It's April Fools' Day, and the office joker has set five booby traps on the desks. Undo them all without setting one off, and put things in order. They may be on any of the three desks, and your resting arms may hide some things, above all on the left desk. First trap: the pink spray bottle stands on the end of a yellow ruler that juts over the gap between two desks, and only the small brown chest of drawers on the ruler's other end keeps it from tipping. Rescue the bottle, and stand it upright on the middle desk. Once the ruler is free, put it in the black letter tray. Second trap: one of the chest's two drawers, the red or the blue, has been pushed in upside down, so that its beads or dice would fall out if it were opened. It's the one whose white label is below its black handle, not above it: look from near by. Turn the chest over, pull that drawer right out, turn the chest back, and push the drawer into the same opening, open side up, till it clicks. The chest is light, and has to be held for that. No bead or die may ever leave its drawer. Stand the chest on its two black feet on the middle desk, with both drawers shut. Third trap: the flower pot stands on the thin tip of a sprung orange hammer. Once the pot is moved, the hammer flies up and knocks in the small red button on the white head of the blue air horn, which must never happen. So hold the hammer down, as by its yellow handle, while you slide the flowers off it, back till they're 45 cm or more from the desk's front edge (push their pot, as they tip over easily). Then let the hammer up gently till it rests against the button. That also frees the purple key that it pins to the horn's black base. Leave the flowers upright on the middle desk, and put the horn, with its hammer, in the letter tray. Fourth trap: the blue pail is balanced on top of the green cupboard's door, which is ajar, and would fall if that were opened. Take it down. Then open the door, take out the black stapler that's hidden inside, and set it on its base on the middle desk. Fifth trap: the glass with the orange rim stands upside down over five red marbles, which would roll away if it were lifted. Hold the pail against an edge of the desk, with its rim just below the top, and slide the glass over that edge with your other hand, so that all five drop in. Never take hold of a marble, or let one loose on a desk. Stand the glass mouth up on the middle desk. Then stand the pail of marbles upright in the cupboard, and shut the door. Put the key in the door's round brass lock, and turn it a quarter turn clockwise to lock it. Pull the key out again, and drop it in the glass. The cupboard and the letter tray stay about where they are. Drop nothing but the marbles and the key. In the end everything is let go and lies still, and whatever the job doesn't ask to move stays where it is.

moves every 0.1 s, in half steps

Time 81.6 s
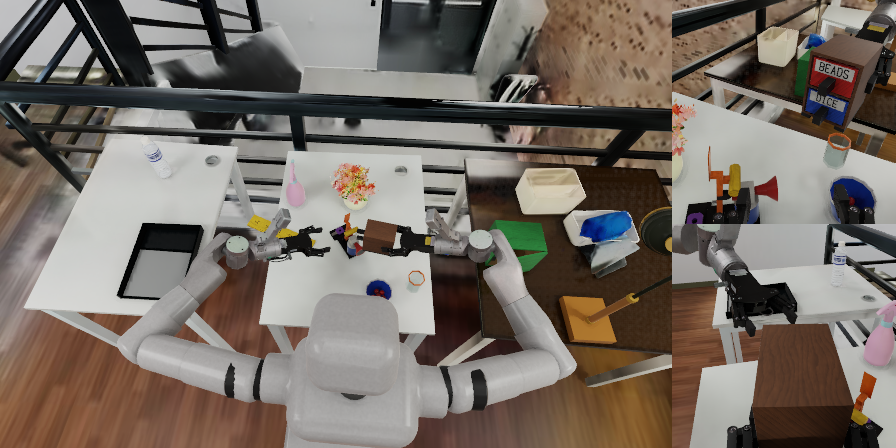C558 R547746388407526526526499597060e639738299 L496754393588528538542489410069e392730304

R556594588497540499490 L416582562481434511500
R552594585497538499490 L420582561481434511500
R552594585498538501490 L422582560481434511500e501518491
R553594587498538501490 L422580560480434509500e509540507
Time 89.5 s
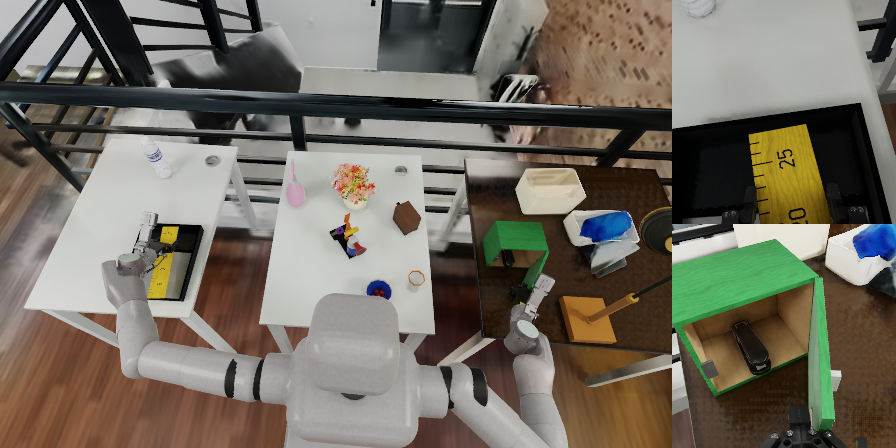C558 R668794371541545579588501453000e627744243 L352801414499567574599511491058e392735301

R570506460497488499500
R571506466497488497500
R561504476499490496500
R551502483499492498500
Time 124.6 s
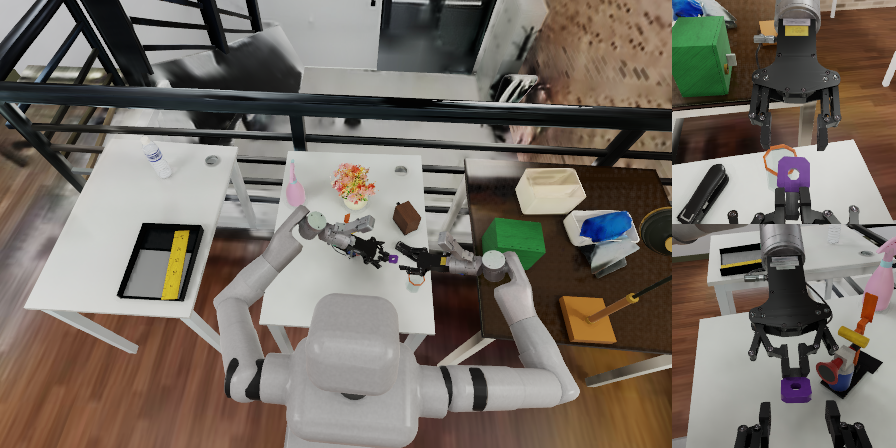C558 R561766380409535524526501597046e639742287 L548768384589542483482498402011e435755340

R467510508
R465510509
R467508508
R474504505
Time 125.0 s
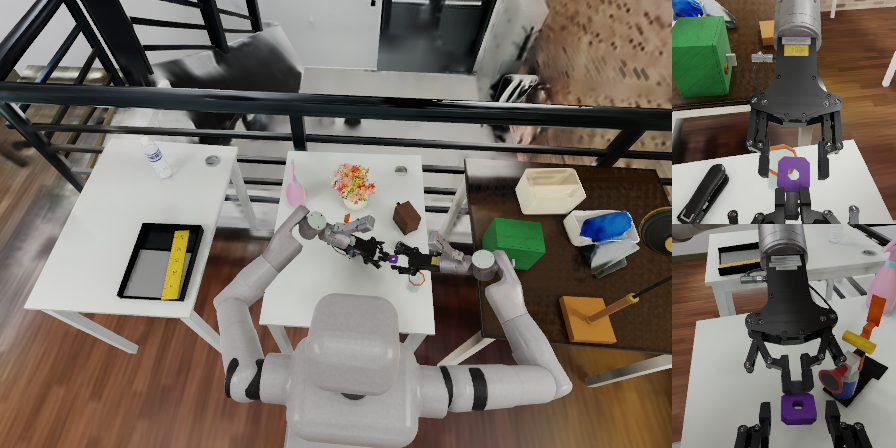C558 R555769381409535524526501597046e638745290 L548768384589542483482498402011e435755340

R481502505
R491502503502500499468
R496500501502502499468
R498498501500502500478
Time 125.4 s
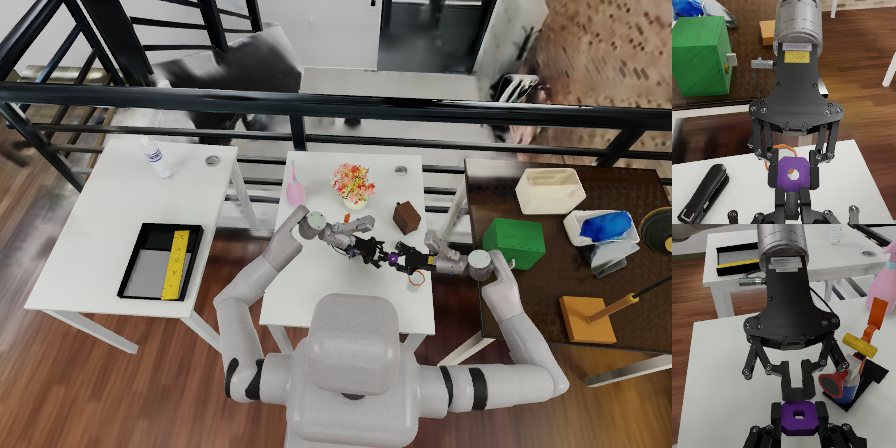C558 R553769382410535524526500597028e637746290 L548769384589543483483498402011e435755340

R499498498500500500487
R499498498501500502487
R499498498501500502487
hold
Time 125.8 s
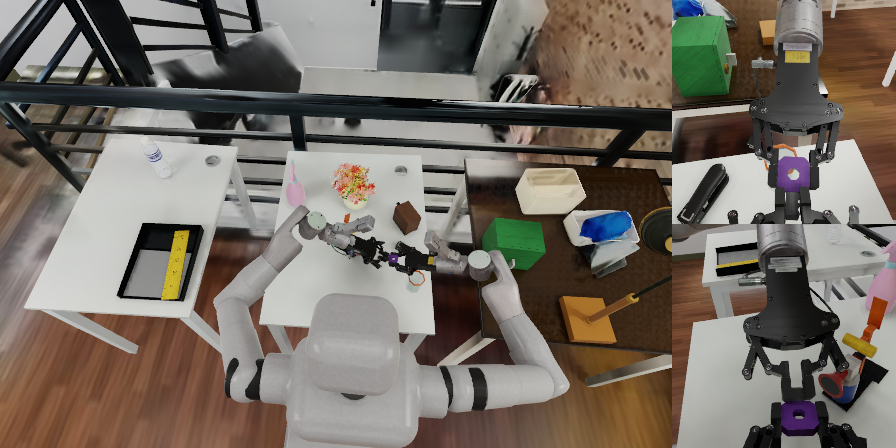C558 R553769382410535525526500596028e637746290 L548769384589543483483498402011e435755340

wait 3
R500500500 L500500500500500500525
L500500500500500500525
L498500501500500500520
L494498502500500500505
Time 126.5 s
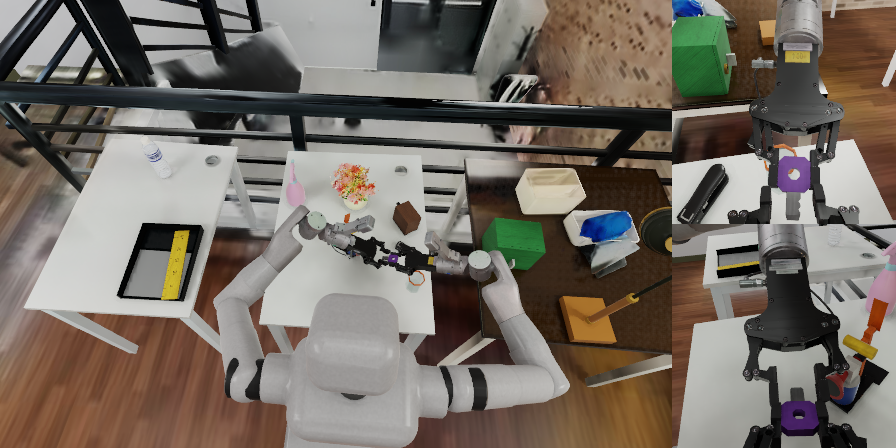C558 R553769382409534525526500597028e637746290 L548769384589543483482498402034e434755340

R508500499 L480492503e478484499
R514496497 L466486506502498499500e467480497
R538500499500504500490 L440492511503488497528
R557504498502510499490 L424498506502480493528
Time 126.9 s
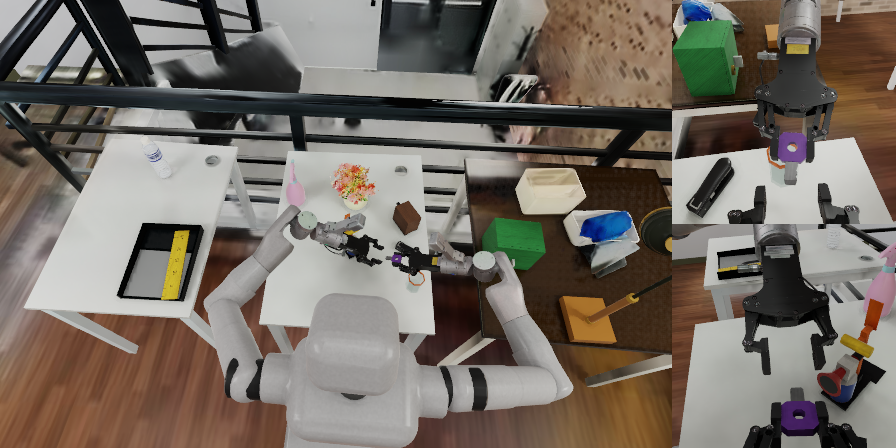C558 R557768381409533526527499596028e638744288 L540766385591540488487499401051e427754336

R586524503502520499490 L403516503502464489519
R604540505503526501490 L395526498505454485500
R618562508503532503490 L403542491502446489500
R621572511503538503490 L418548491500442494500
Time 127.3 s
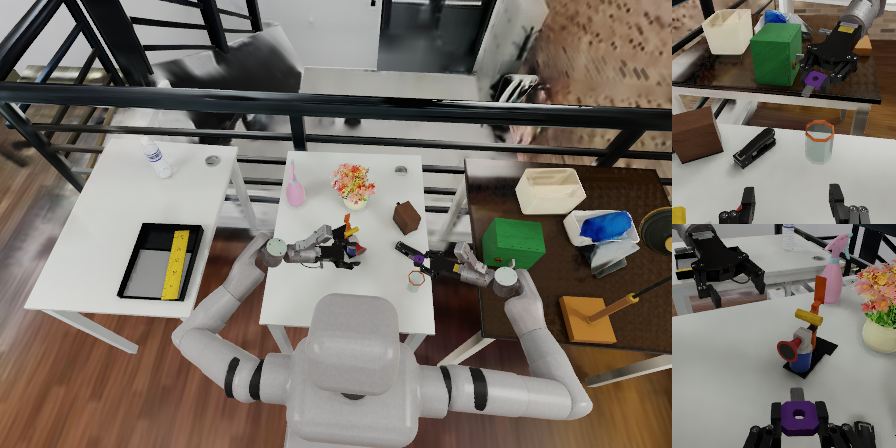C558 R577774384415528545545495589028e642738278 L522770388592531522523503403062e411759315

R624576508501544504490 L454548489494442502500
R623572504501546504490 L478546493490440508500e499536422
R625572499502552506490e492502443 L504540494487440511500e543566448
R626568497505558507490e484516440 L520536497486438514500
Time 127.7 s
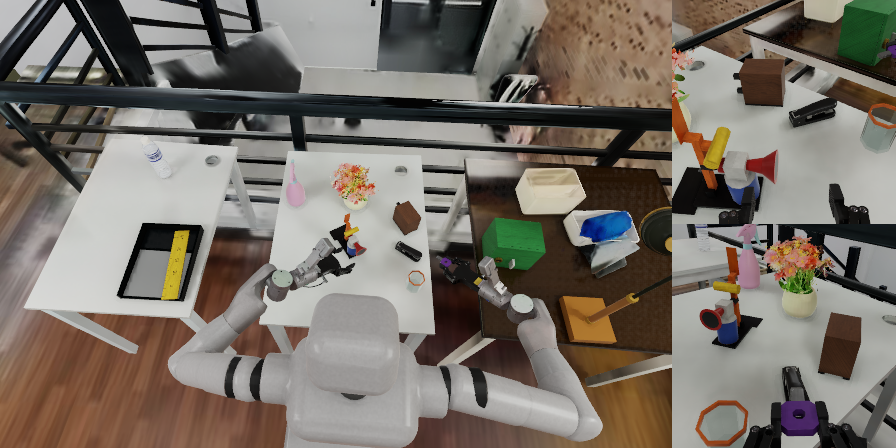C558 R602785387435522573573493567028e641736268 L516780390569541559565501424062e412767300

R626566490505562509490 L530534500489440510500
R626562488503564509490 L536538500492444507500
R626558488505562509490 L536560506498444501500
R626554490507562508490 L538576512506446494500
